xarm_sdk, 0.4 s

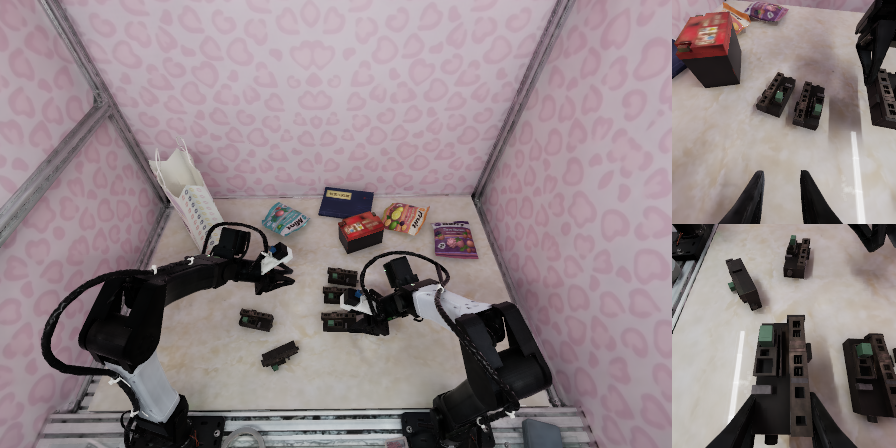R 235 -99 67, -2 78 -63, 100 -1 -4, 41. L 358 72 91, 17 -82 -55, -98 -21 2, 31. Camera -121 -61 880, 65 0 -76, -1 -100 -1
right.set_servo_cartesian([234.8, -98.5, 66.6, -176.2, -50.8, 86.4])
right.set_gripper_position(374)
left.set_servo_cartesian([357.6, 71.9, 90.7, 178.3, -56.8, -76.5])
left.set_gripper_position(285)

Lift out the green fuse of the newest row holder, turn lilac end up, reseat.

right.set_servo_cartesian([283.3, -96.8, 69.2, -181.9, -51.5, 85.8])
right.set_gripper_position(0)
left.set_servo_cartesian([302.9, 21.9, 103.9, 177.7, -56.8, -87.1])
left.set_gripper_position(294)
